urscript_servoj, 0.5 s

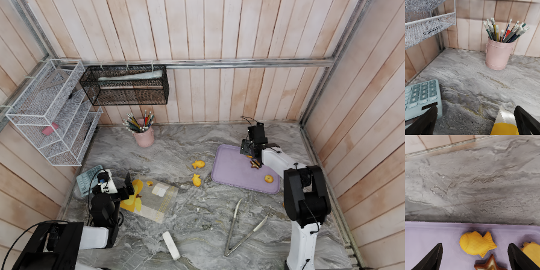R joints 9 119 84 -16 13 18, 531 -262 73, 63 -12 -76, -23 -97 -4, 77. L joints 0 89 13 65 -9 -5, 370 328 115, 97 15 -19, 16 -99 5, 93. Camera -61 -26 894, 64 0 -77, -2 -100 -2
servoj([0.1510, 2.0812, 1.4663, -0.2741, 0.2210, 0.3135]) # right
rq_move(44) # right
servoj([-0.0068, 1.5559, 0.2299, 1.1386, -0.1539, -0.0837]) # left
rq_move(0) # left

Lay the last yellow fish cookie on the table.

servoj([0.1553, 2.1747, 1.4825, -0.2815, 0.2461, 0.3623]) # right
rq_move(42) # right
